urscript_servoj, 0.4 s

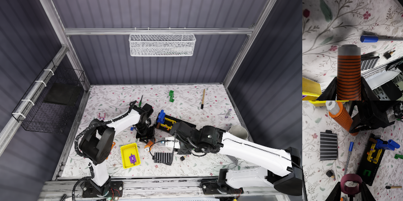R joints 63 71 66 -59 14 -32, 166 -64 192, 39 27 -88, 92 -3 40, 34. L joints -35 104 73 -60 28 -30, 220 56 74, -28 -37 -89, -1 -92 38, 37. Camera -123 62 872, 63 -1 -78, -2 -100 0
servoj([1.0967, 1.2369, 1.1449, -1.0251, 0.2405, -0.5569]) # right
rq_move(164) # right
servoj([-0.6062, 1.8174, 1.2828, -1.0532, 0.4926, -0.5312]) # left
rq_move(157) # left

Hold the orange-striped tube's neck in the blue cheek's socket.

servoj([1.1943, 1.3908, 1.2891, -1.0848, 0.2886, -0.8309]) # right
rq_move(255) # right
servoj([-0.6214, 1.8707, 1.3606, -1.1901, 0.5509, -0.8836]) # left
rq_move(255) # left
